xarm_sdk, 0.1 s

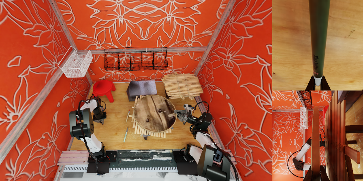R 240 -222 206, 52 85 0, -2 1 -100, 9. L 245 343 48, -16 -6 -99, 18 -98 3, 9. Camera -159 35 909, 66 2 -75, 0 -100 -3
right.set_servo_cartesian([239.7, -222.1, 206.3, -90.0, 1.4, -31.3])
right.set_gripper_position(85)
left.set_servo_cartesian([245.4, 343.5, 47.9, 178.3, 9.6, 10.1])
left.set_gripper_position(85)

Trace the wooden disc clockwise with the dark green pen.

right.set_servo_cartesian([241.5, -222.9, 208.2, -89.9, -0.1, -31.5])
right.set_gripper_position(0)
left.set_servo_cartesian([222.8, 343.1, 41.6, 179.6, 16.5, 10.4])
left.set_gripper_position(0)
